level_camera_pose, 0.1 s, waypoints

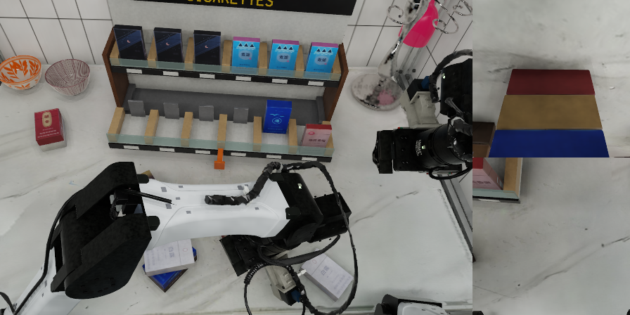R 314 521 399, -2 87 50, 100 0 4, 84. L 63 675 297, -18 94 29, -86 0 -51, 84. Camera 742, 4 80 59, 100 -5 0
R579630350498587550600500504084 L516669324482594529414500449084

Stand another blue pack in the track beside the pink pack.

R578630350498587550600499505084 L516668324484594529415501448084
